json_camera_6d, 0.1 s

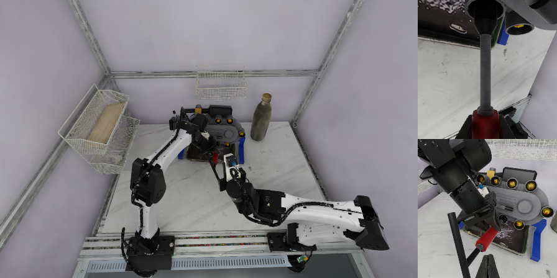R 60 105 672, -30 -58 76, 95 -26 18, 0. L 32 72 841, 57 48 67, 80 -51 -31, 24. Camera 881, 0 -64 -77
{"right": {"position": [0.060, 0.105, 0.672], "rotation": [-0.093, -0.775, -0.625, 0.950, -0.256, 0.177], "gripper": 0.000}, "left": {"position": [0.032, 0.072, 0.841], "rotation": [-0.192, -0.710, 0.678, 0.800, -0.513, -0.311], "gripper": 0.024}}

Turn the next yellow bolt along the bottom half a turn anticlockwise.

{"right": {"position": [0.030, 0.082, 0.698], "rotation": [-0.092, -0.775, -0.626, 0.930, -0.292, 0.225], "gripper": 0.000}, "left": {"position": [0.033, 0.063, 0.850], "rotation": [-0.200, -0.737, 0.645, 0.800, -0.503, -0.327], "gripper": 0.000}}
